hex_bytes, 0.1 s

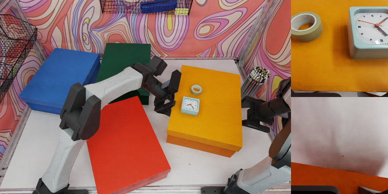R 371 645 399, -25 94 24, -24 18 -95, 71. L 110 667 448, 75 63 -19, -26 1 -97, 70. Camera 768, 0 80 60, 100 -1 0

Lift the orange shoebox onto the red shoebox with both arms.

7CD8167A37ED7F280908B83A82C7D47E87F57E90A5
